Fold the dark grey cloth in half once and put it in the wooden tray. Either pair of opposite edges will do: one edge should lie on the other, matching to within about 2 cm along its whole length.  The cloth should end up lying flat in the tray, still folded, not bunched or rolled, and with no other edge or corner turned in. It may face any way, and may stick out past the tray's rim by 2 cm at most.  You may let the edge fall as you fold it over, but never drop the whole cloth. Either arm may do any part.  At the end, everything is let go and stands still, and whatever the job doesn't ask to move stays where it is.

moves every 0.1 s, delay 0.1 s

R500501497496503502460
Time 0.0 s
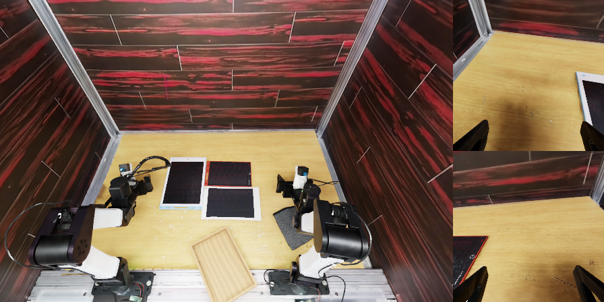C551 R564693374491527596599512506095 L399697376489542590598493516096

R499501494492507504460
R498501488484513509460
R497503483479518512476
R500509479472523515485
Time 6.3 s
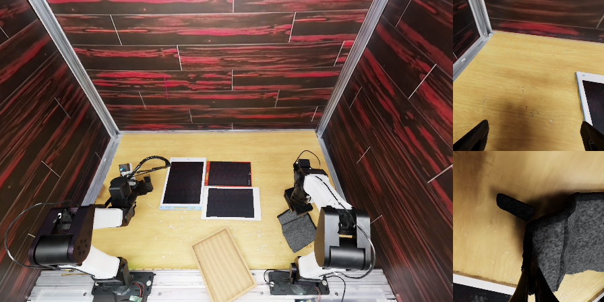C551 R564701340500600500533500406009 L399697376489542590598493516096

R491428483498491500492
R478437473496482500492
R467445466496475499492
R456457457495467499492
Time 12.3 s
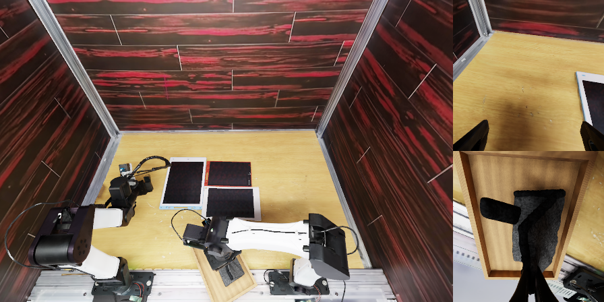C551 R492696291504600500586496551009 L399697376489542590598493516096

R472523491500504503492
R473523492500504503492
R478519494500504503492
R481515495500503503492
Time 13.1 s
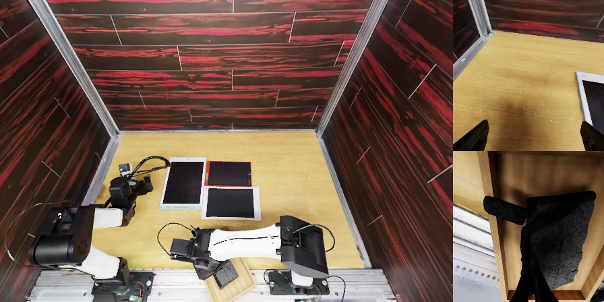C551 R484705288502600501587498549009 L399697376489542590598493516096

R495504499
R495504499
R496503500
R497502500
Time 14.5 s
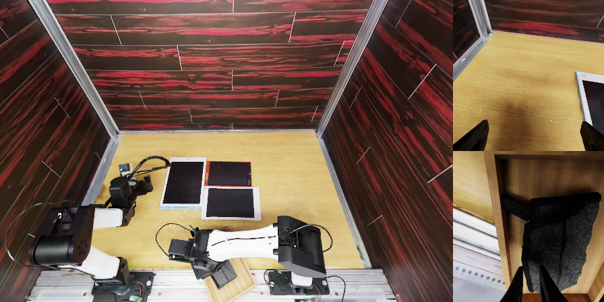C551 R482704288500600501588499547020 L399697376489542590598493516096

R501466497
R505457497499500497512
R510453498499500497512
R514458498499500496507
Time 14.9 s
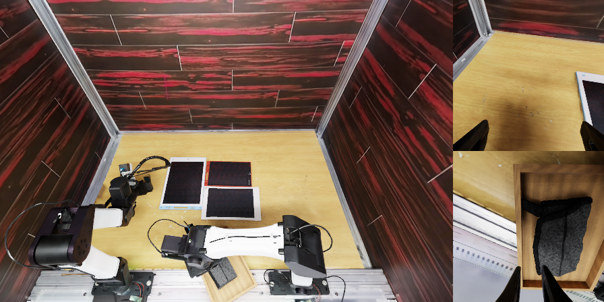C551 R478695288498600501588501548028 L399697376489542590598493516096

R516465498499500496500
R516477497499500496500
R515486498500500497500
R513492498
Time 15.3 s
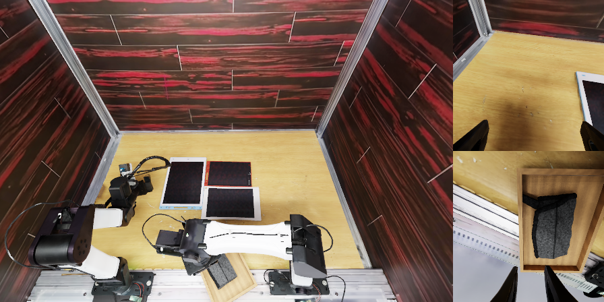C551 R479686287501600501588499548032 L399697376489542590598493516096

R510493499
R508493499
R508493499
R507494499
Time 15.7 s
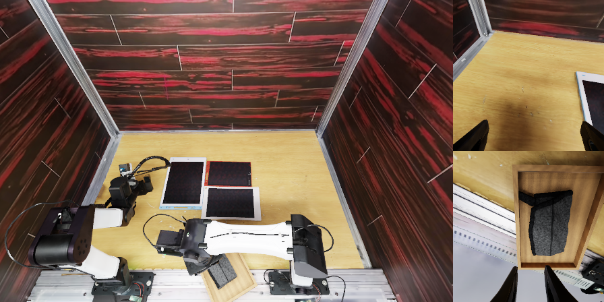C551 R480685287501600501588499547032 L399697376489542590598493516096

R505498499
R503502500
R502503500
R501503500
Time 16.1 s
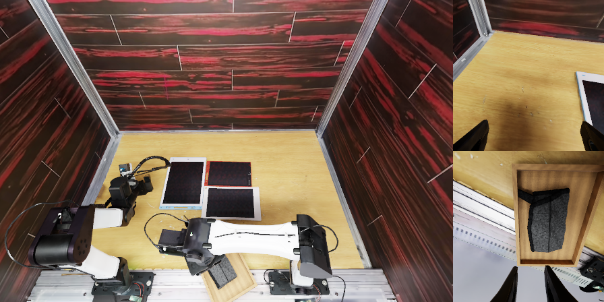C551 R481684287501600501588499548032 L399697376489542590598493516096

R501503501
R500502501
hold
hold
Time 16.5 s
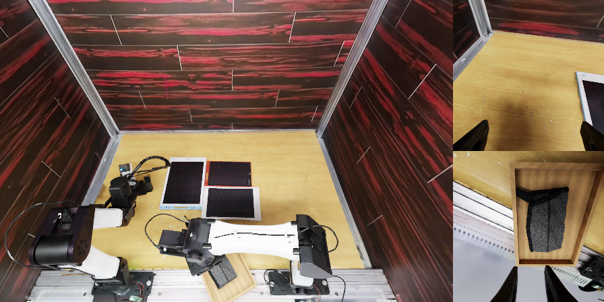C551 R482684287501600501588498548032 L399697376489542590598493516096

hold
hold
hold
hold
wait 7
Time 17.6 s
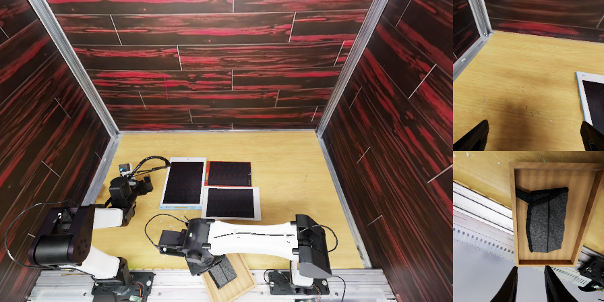C551 R482684287502600501588498548032 L399697376489542590598493516096

done
